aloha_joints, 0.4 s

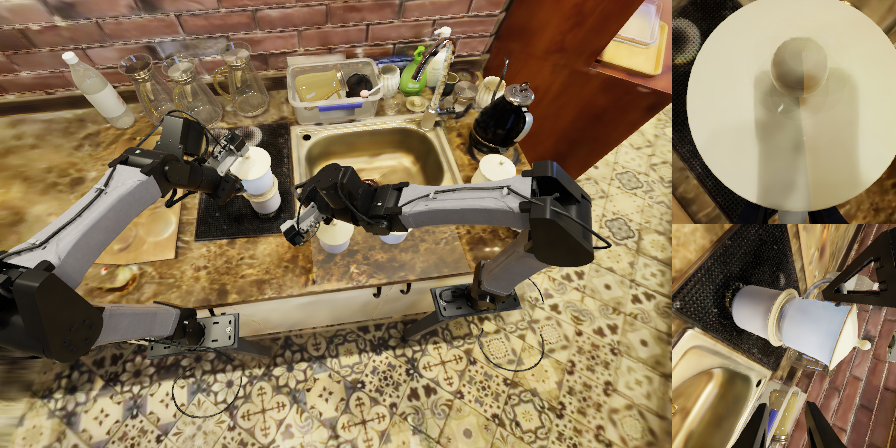R joints 62 93 61 2 16 -90, 258 56 189, 62 61 -49, 25 45 86, 29. L joints -20 79 64 -45 10 21, 314 213 171, 40 -32 -86, -68 -73 -5, 27. Camera -119 16 761, 45 -5 -89, -13 -99 -1
[-0.345, 1.382, 1.118, -0.781, 0.175, 0.375, 0.30, 1.091, 1.628, 1.064, 0.043, 0.279, -1.572, 0.32]

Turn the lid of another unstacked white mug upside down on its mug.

[-0.347, 1.396, 1.114, -0.814, 0.165, 0.377, 0.39, 1.091, 1.628, 1.064, 0.044, 0.279, -1.572, 0.33]
